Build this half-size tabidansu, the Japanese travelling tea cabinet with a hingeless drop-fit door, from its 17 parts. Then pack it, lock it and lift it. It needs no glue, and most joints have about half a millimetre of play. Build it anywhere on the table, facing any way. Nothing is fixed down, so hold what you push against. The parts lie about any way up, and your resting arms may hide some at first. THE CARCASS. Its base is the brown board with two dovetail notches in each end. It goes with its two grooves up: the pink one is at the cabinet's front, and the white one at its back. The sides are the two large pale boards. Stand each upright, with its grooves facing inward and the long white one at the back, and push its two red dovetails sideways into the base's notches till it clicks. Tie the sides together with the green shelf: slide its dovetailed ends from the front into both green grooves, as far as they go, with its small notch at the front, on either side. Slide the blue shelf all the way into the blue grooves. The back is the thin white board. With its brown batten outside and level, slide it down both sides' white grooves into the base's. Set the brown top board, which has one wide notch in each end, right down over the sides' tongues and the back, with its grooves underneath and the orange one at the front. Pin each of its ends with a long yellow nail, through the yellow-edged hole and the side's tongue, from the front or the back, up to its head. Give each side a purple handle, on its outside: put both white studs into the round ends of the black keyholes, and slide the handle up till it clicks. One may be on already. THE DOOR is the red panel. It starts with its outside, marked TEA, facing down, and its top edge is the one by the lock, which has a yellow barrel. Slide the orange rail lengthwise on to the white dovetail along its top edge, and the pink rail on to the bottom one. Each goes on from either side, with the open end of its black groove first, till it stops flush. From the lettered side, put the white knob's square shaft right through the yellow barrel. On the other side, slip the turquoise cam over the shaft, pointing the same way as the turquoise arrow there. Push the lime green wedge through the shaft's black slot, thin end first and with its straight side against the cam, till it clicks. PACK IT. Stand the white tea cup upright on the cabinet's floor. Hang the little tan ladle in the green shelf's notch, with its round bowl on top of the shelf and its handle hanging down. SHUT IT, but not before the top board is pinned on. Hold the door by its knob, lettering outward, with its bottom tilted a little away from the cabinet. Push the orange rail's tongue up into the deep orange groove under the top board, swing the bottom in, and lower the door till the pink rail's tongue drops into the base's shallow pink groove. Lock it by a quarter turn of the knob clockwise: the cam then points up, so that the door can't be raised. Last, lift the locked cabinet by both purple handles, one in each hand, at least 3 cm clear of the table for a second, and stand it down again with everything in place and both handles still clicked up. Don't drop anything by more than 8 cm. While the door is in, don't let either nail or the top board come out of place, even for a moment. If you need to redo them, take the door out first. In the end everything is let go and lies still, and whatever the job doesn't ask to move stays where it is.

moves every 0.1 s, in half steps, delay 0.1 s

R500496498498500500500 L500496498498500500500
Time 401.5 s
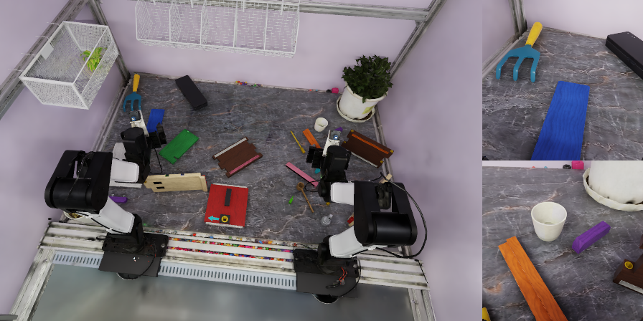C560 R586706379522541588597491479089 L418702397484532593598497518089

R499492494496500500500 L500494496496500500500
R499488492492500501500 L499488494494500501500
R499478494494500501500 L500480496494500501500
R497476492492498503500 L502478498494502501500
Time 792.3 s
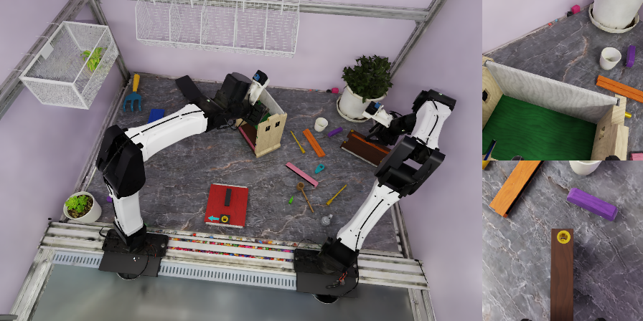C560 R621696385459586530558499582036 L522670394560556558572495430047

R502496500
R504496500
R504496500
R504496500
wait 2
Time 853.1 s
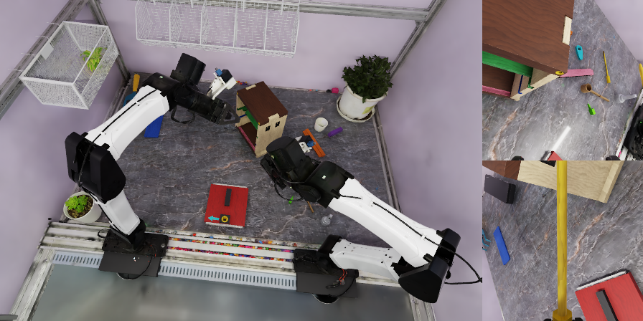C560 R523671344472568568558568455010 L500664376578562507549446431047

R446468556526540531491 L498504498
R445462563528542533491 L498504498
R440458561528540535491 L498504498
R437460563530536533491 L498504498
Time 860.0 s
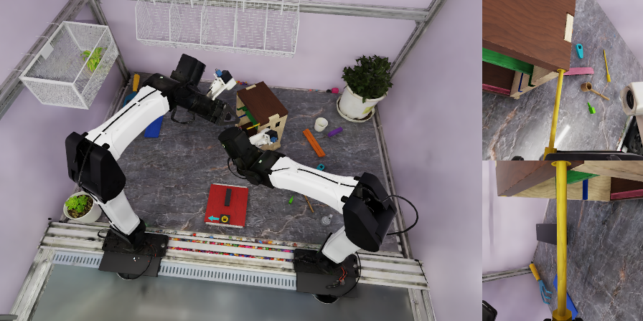C560 R501677371484548586524587456010 L500664375578563507549446432047

L510498513498490500460
L519498528496480498460
L531496545493466495473
L541494560491458491495
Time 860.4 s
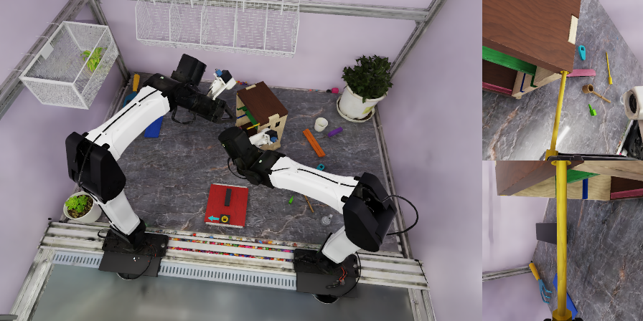C560 R501677371484548586524587456010 L501664376577563509553445435003

L550500569487452489500
L555508574483448488500
L559514578481446488500
L561510580483446488500
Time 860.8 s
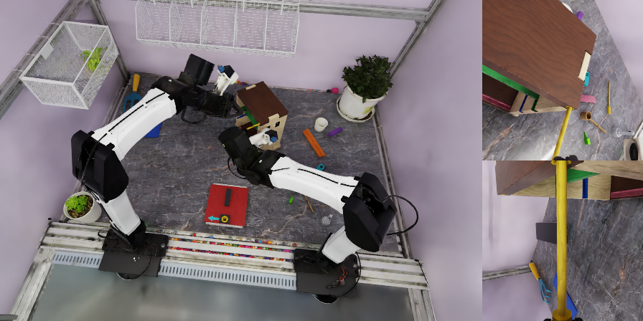C560 R501677371484548586524587456010 L507665383576562521563440450000

L561502580487448487500
L557498574488452487500
L543498560493462489500
L538500548495470491500
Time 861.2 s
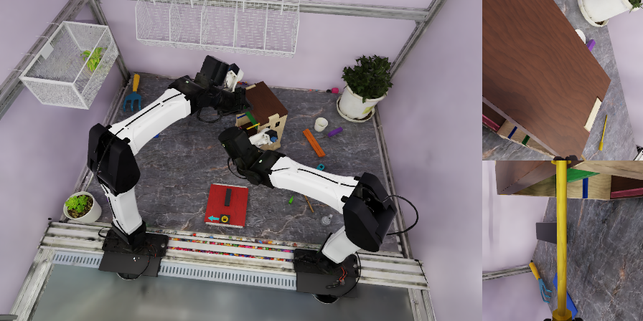C560 R501677371484548586524587456010 L515667390572562531570435470000

L537502542497476492500
L538500538497482492500
L533508528499488494500
L525514523500492496500
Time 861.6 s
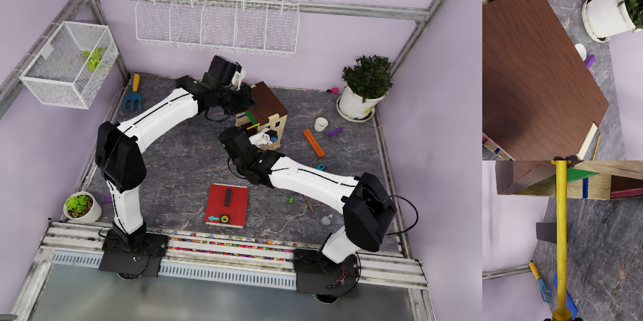C560 R501677371484548586524587456010 L518667393570562536571433479000

L520518518500494498500
L520524516
L520528514498498498500
L520530514
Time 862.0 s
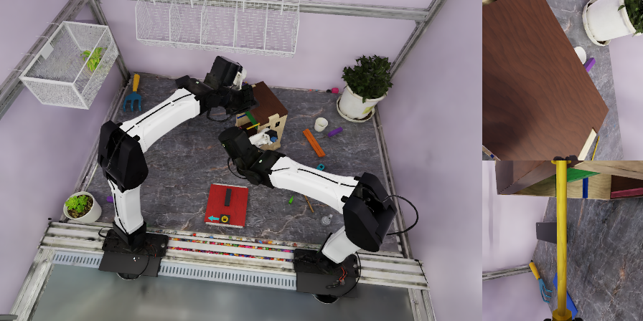C560 R501677371484548586524587456010 L519668394570561537571432480000

L518532514
L515530512
L515528512
L515524512
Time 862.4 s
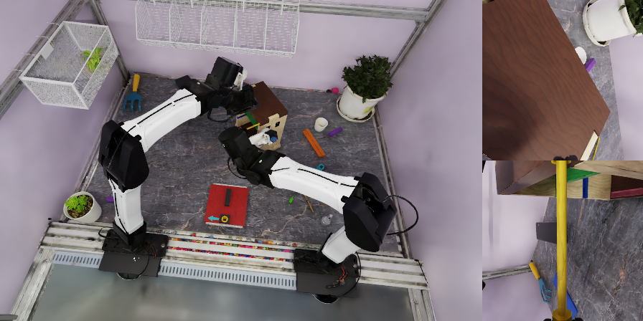C560 R501677371484548586524587456010 L520668394570561537571432480000

L513524513
L513524513
L511522509
L509512505
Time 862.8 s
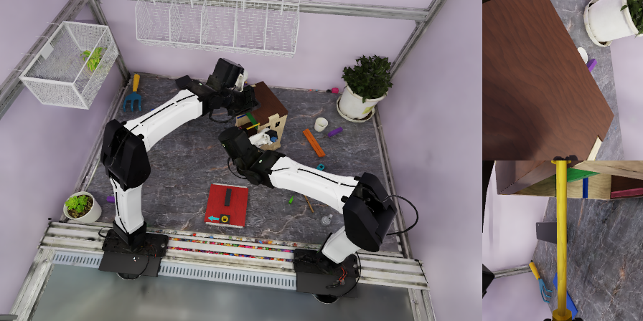C560 R501677371484548586524587456010 L521671395570562537571432481000

L504502502
L502496502
L498496502
hold
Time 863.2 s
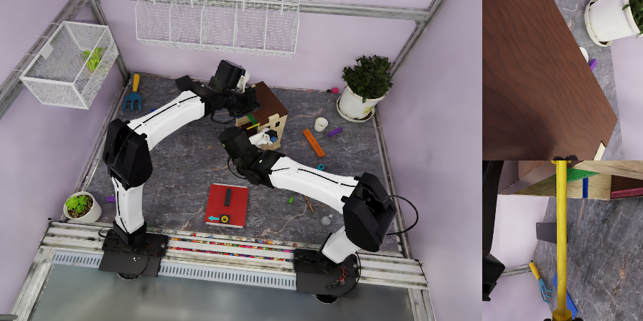C560 R501677371484548586524587456010 L522672396570561537570431481000

L498504500
L498510500
L498514500
L498518500
L498510500
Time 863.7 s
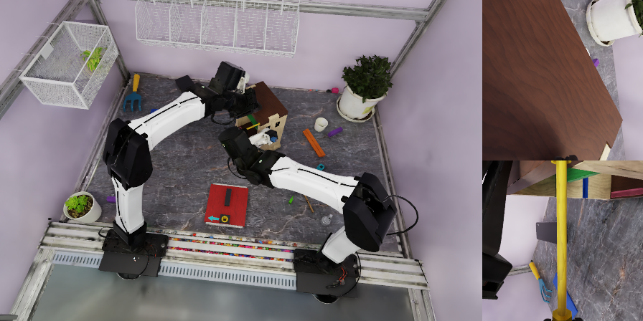C560 R501677371484548586524587456010 L522673396570562537570431482000

hold
L498504498
L496504498
L496504496
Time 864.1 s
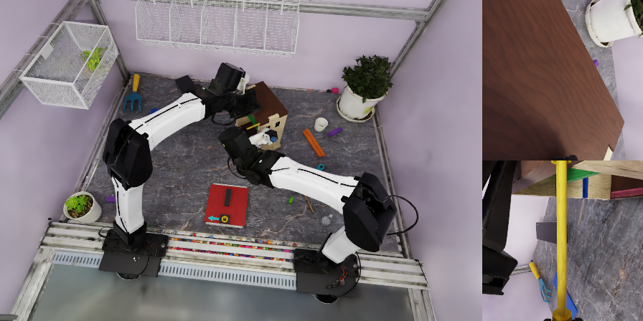C560 R501677371484548586524587456010 L522674396570561537570431481000

L496504496
L496504496
L496504496
L496504496
L496504496
L496504496
L496504496
L496504496
L496504496
L496504496
L496504496
L498504496
L498504496
L498504496
L498504498
L498504498
L498504498
hold
L500504498
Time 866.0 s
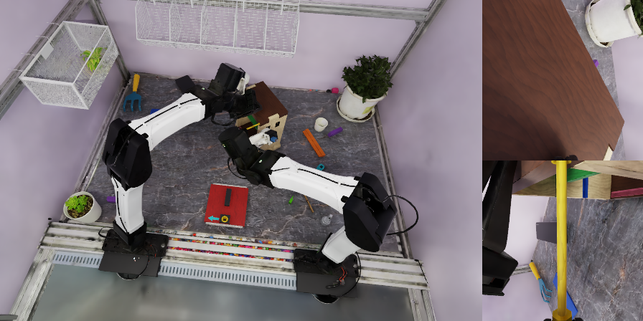C560 R501677371484548586524587456010 L522674396570561537570431481000

hold
R500500500500498500509
hold
hold
hold
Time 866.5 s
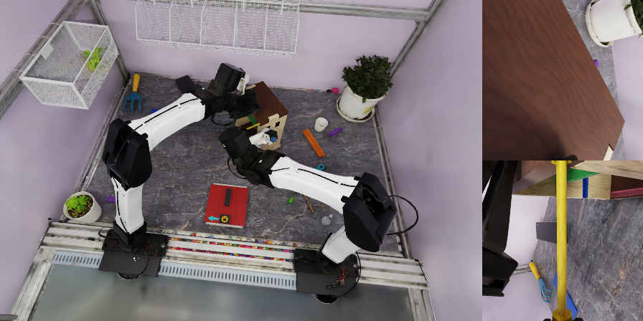C560 R501677371483548586524587456010 L522674396570561537570431481000

hold
hold
hold
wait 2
R504500502
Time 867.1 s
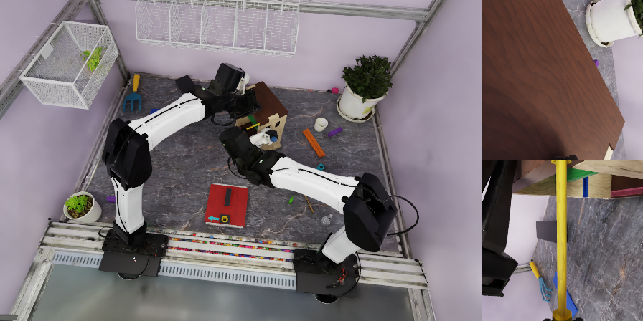C560 R501677371483548586524587456010 L522674396570561537570431481000

R508500503
R513498507
R515500508
R517500508
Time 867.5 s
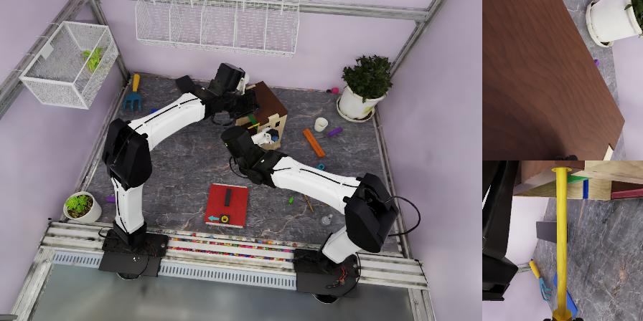C560 R502677372482548586524587456010 L522674396570561537570431481000

R515500508
R515500508
R515500506
R515500506
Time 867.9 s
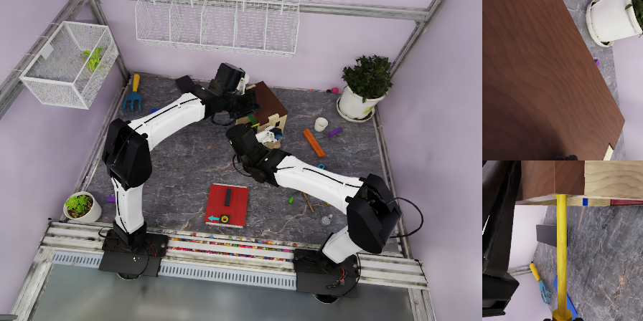C560 R504676373482548586524587456010 L522674396570561537570431481000

R515500508
R515500508
R515500508
R515500508
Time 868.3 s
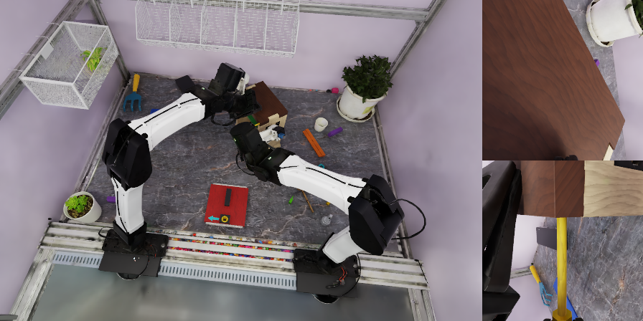C560 R507676374482548586524587456010 L522674396570561537570431481000

R515500508
R515500508
R515500508
R511500507
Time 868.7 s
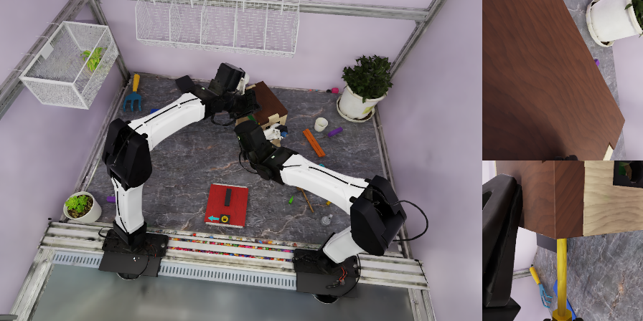C560 R509676376482548586524587456010 L522674396570561537570431481000

R506500503
R504500502
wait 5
R507500505
R513500507
R517500510
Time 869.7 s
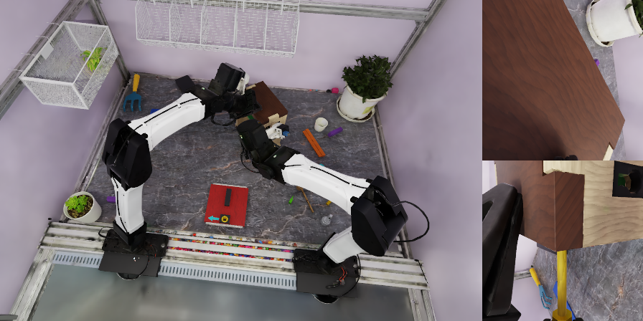C560 R510676376482548586524587456010 L522674396570561537570431481000

R517500508
R517500510
R517500510
R517500510
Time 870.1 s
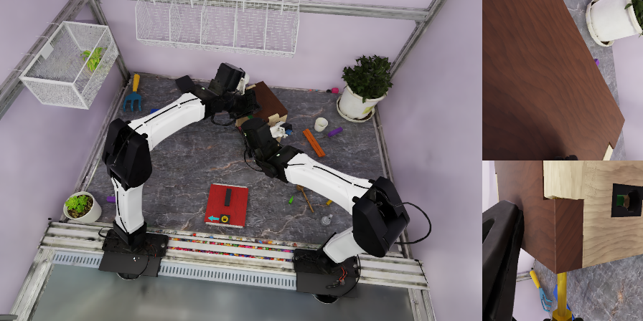C560 R513676378482548586524587456010 L522674396570561537570431481000

R517500510
R517500510
R517500510
R517502510
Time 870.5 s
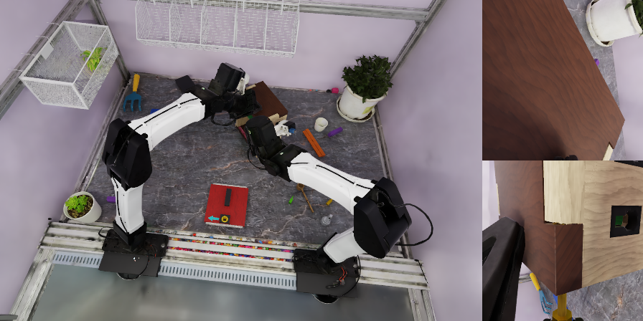C560 R515676379482548586524587456010 L522674396570561537570431481000

R519502510
R519500510
R519502510
R513500509
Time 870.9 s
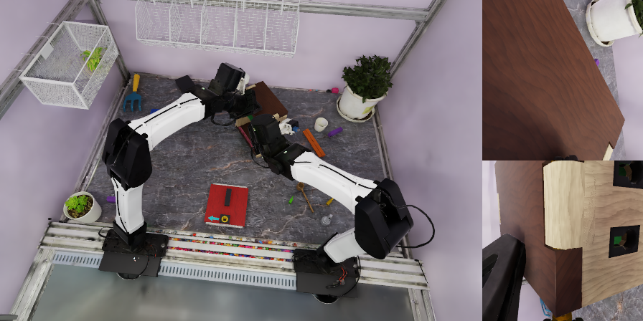C560 R518676380482548586524587456010 L522674396570561537570431481000

R507502505
R504500504
R506502503
R506500503
R506500503
R504502504
R504502504
R504500504
R504500504
R504500504
R504500504
R504502502
R504500502
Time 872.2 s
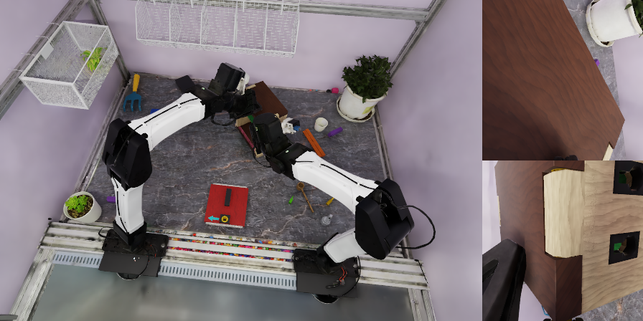C560 R518676381481548585524587456010 L522674396570561537570431481000

R504500502
R504502502
R504502502
R504500502
R504500502
R504500502
R504500502
R504500502
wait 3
R502502502500500498529
R502500502500500498529
R496502496498498498517
R485506492498494498500
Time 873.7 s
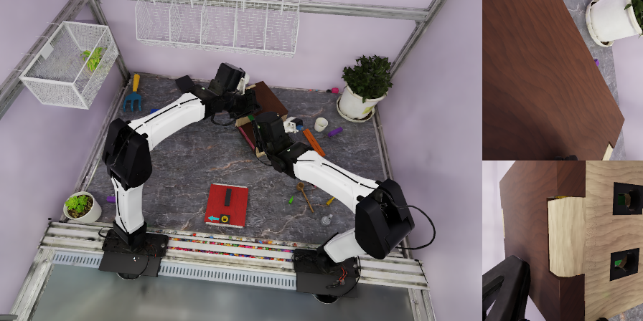C560 R522676382485548587523587456039 L522674396570561537570431481000

R477504489498490500500
R479502492498490502500
R479502492498492502500
R479502492498492502500
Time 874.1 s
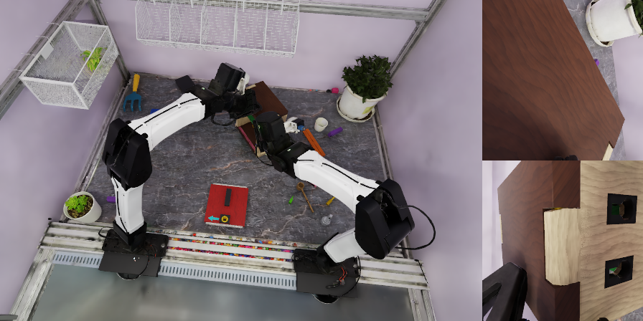C560 R522676382486548587523587456039 L522674396570561537570431481000

R483502494498494502500
R490500497
hold
hold
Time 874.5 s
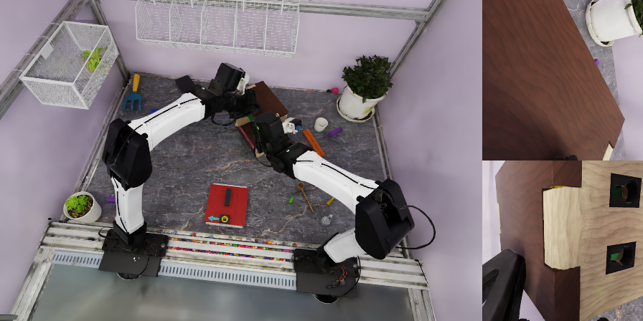C560 R520677381483549586524586456039 L522674396570561537570431481000

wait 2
R503498494 L498496498
R508498483498502498500 L496490496496500502500
R513498474496504496500 L493486495
R519498468496506496500 L491480493496500504500
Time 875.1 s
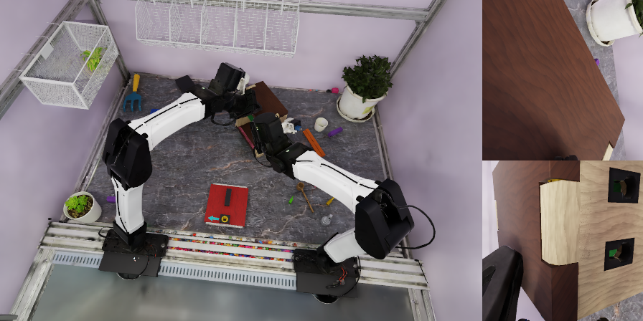C560 R519677381483550585525586455039 L522674396570562536570431481000

R516494460494500497500 L489476491498502504500
R513494454492496497500 L487468491502502504500
R528500445481488492500 L473460495509502505500
R541506437473484489500 L460450499513500507500
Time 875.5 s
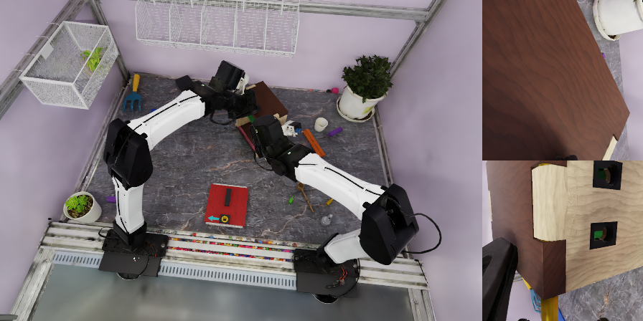C560 R519676376482553583528583452039 L521674394568565534573434483000

R563506435462478488500 L436440501517496508500
R579500437459476491500 L412430506521492510500
R588498442457474493495 L415426510523490504500
R585502436457472495495 L431420512524492497500
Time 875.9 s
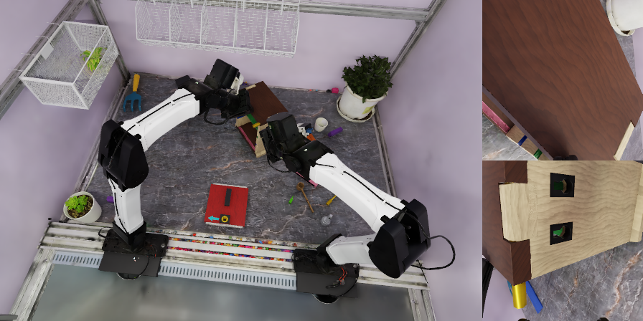C560 R528676368477567571535573442038 L513675393562571534578440483000

R566508440461472496495 L461408512527496489500
R564512440464472498495 L483400512528498485500
R568512442464472500495 L495400513528500483500
R563508451470478501495 L500404514528500483500
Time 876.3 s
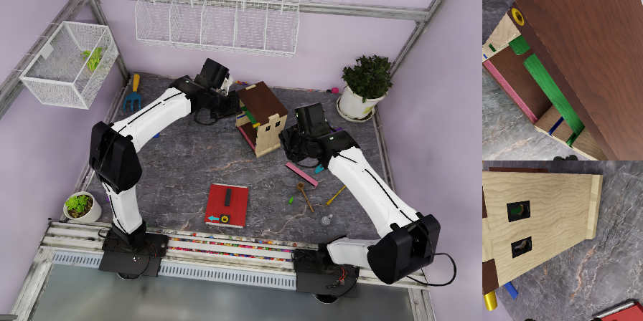C560 R541676363472579555542561433031 L505676393558574535581444485000

R565512452470476499495 L502406514526500481500
R565520452466474500495 L502404514526498481500
R557524455468476500500 L502404514526498481500
R564530457468478500500 L502410516526498483500
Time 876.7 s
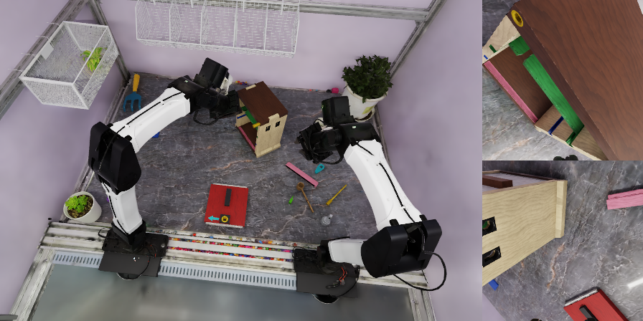C560 R553677359469586541546552428024 L505674393558573536581444484000

R563532453468476500500 L506426515522500483500
R562530457470478499500 L508452515517500488500
R568534458468480498500 L508478513509500493500
R566538456467480496500 L507494507
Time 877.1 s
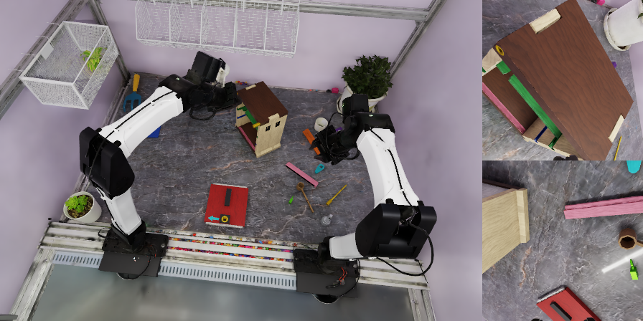C560 R564681356468591526552540424024 L505664394562565543577440479000

R572540458467480496500 L504498504
R552532462473484497500
R554534460473484495500
R560536459473484493500 L502504500
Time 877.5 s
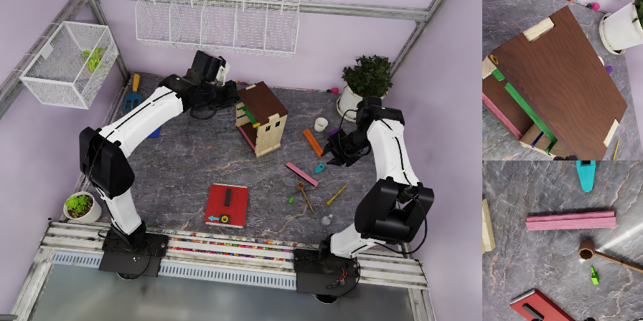C560 R575687354469594512558529424024 L505663395563564544577439478000

R572544460469484491500 L502504500
R562538463473488493500 L502504500
R558542461471488495500
R558544461470486497500
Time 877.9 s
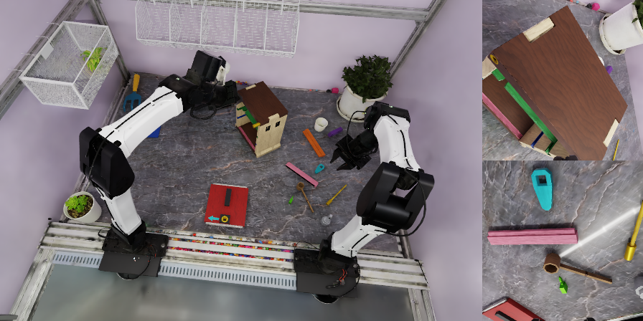C560 R585694352472596500563519424024 L505663395563564544577439478000

R566550460468486498500
R548538462474490499500
R538532465478492498500
R533528472482494500500 L500504500
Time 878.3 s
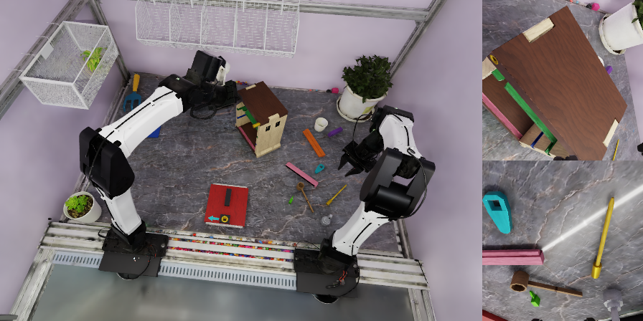C560 R593701350474596489567510426024 L505663395563564544577439478000

R534532476480496500500 L500506500
R534534476482498500500 L500506500
R528526479484498500500 L500506500
R518514480488500501500 L500506500
